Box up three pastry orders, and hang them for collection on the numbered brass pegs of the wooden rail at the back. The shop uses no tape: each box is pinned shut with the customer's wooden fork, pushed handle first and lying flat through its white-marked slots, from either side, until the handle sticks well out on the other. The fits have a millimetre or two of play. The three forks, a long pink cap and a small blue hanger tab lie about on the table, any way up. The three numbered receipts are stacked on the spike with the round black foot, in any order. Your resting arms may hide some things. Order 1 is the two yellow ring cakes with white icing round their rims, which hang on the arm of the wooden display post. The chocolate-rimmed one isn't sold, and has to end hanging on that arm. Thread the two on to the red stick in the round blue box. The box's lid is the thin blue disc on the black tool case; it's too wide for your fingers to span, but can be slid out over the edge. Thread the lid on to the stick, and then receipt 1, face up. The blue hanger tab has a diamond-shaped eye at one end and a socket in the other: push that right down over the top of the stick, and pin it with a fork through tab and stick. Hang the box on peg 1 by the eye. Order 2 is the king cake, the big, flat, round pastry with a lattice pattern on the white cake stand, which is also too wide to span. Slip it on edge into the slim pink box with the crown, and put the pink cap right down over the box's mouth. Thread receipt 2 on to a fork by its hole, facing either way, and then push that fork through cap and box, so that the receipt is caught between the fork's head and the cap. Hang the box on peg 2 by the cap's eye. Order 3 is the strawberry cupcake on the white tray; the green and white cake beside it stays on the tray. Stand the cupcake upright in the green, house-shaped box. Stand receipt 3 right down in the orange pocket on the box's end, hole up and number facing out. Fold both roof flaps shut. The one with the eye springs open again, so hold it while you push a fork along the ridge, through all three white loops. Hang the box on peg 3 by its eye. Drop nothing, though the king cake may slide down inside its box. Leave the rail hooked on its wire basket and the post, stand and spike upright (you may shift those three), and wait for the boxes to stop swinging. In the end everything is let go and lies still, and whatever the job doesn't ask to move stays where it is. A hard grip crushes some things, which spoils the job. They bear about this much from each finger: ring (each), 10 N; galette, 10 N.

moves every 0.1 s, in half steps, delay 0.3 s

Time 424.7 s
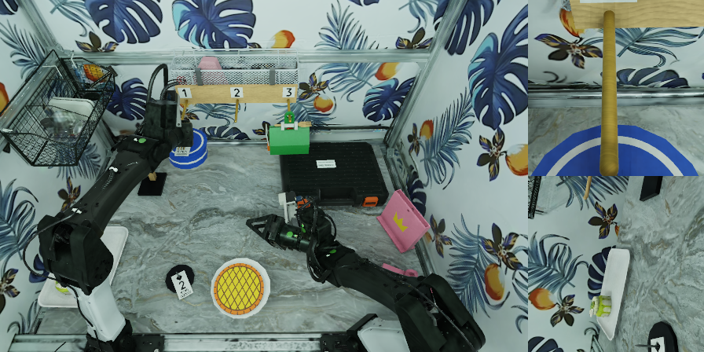C551 R487675348412523542533593518047 L436648416501552585600501499030

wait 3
L498502501
L498502504497500500500
L499502511
L498504517
L500514513
L497524512493500501500
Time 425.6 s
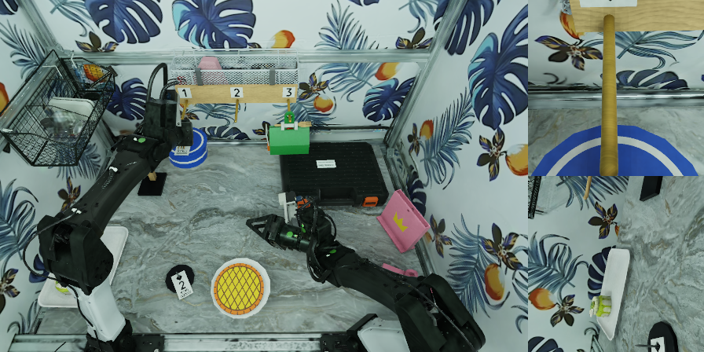C551 R487675348412523542533593518047 L436646416501551586600500499030

L495526517493500501500
L496526518494500502500
L496524521
L497524525
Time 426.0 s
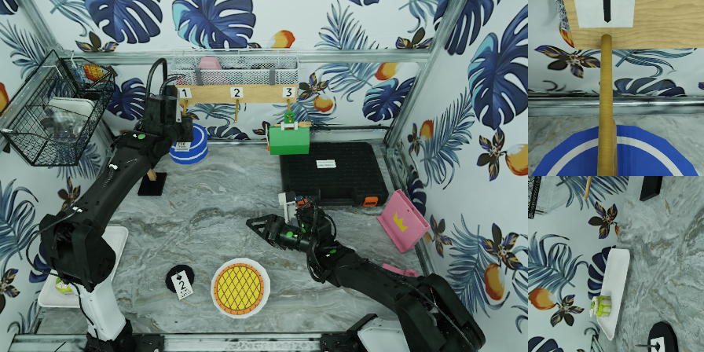C551 R487675348412523542533593518047 L436645417501551586600500499030

L497524525
L497524525
L497524525
L497522525
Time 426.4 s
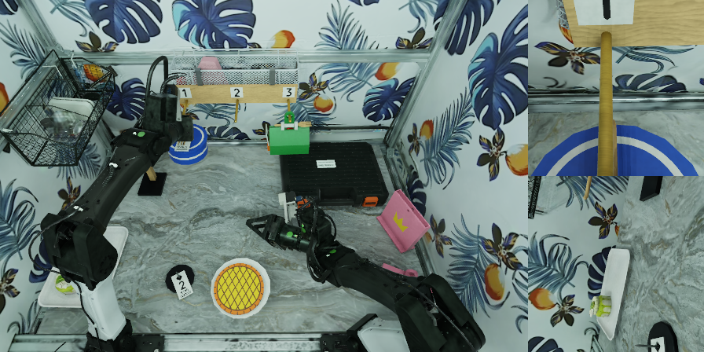C551 R487675348412523542533593518047 L436645417501553585600501498030

L497524525
L497524525
L497524525
L497524525
L497524525
L497522525
L497522525
L497522525
L497522525
L496522521
L496520514503498498500
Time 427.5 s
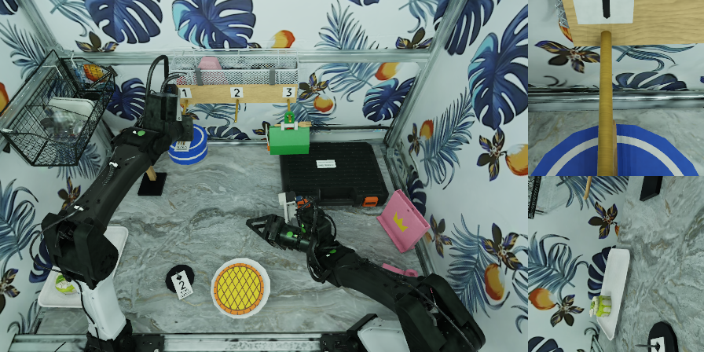C551 R487675348412523542533593518047 L436645417501553585600501498030

L497520505
L495520497
L495522494
L496518488
L495508481
L495500474
